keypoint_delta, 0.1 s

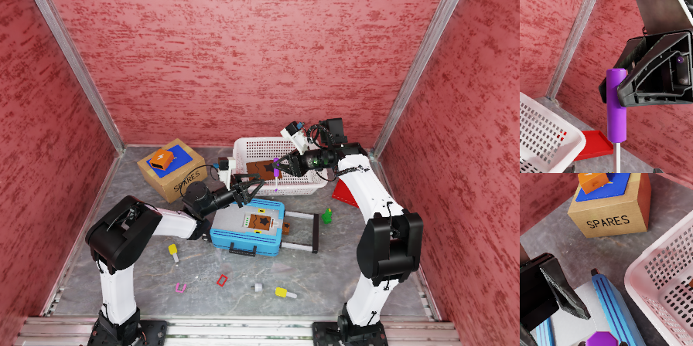R 65 609 547, -83 48 27, 48 38 79, 14. L 3 646 515, 89 -19 42, 31 -44 -84, 39. Camera 882, 1 77 64, 100 -1 0

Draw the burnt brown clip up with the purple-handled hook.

R493497503502496508487486486 L500500500501498496499502504
